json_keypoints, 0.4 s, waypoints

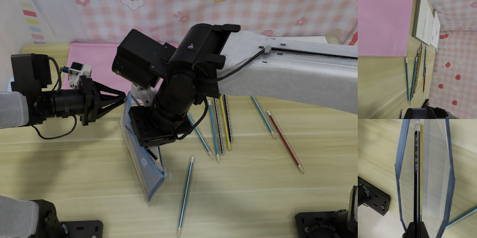R 157 105 138, -10 37 -92, 32 -87 -38, 6. L 297 179 100, 34 -86 -38, 15 -34 93, 16. Camera -52 59 596, 50 -3 -87, -4 -100 1
{"right": {"points": [169.7, 61.0, 248.9, 153.1, 116.8, 143.1, 161.5, 93.8, 133.0]}, "left": {"points": [255.3, 282.1, 144.8, 299.3, 172.7, 116.4, 293.7, 185.1, 82.9]}}

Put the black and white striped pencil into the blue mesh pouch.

{"right": {"points": [170.4, 61.2, 236.7, 160.4, 115.2, 129.5, 166.7, 97.8, 122.0]}, "left": {"points": [255.3, 282.1, 145.0, 298.1, 175.4, 109.0, 295.0, 182.3, 90.5]}}
